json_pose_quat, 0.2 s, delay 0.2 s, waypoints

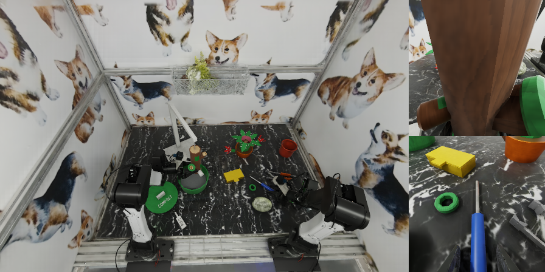R 261 -280 13, 58 65 -50, 75 -66 1, 41. L 340 113 131, 12 -99 -7, -99 -12 1, 51. Camera -129 70 893, 66 -1 -75, -2 -100 -1
{"right": {"position": [0.261, -0.280, 0.013], "rotation": [0.203, -0.787, -0.359, -0.459], "gripper": 0.041}, "left": {"position": [0.340, 0.113, 0.131], "rotation": [0.455, 0.552, -0.482, 0.506], "gripper": 0.051}}

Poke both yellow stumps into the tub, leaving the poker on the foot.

{"right": {"position": [0.262, -0.281, 0.013], "rotation": [0.205, -0.782, -0.363, -0.463], "gripper": 0.022}, "left": {"rotation": [0.455, 0.549, -0.484, 0.508], "gripper": 0.042}}
